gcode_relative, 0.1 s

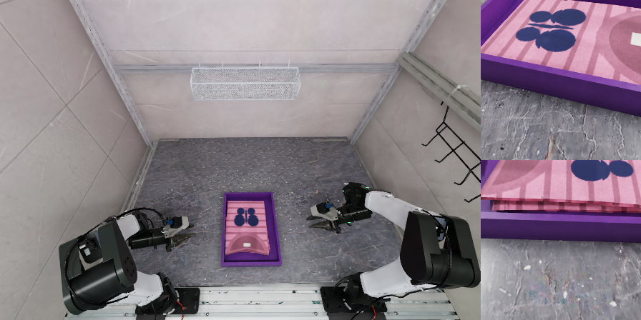R 230 -197 92, 0 83 -56, 100 1 1, 27. L 206 245 86, 30 -86 -41, -95 -31 -6, 30. Camera -51 68 801, 64 0 -77, -1 -100 0

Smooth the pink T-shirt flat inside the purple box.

T1 G91 G1 X1.0 Y-1.4 Z-0.8 A0.7 B0.1 C-0.1 S27.8
T2 G91 G1 X0.0 Y0.0 Z0.0 A0.0 B0.0 C0.0 S30.5
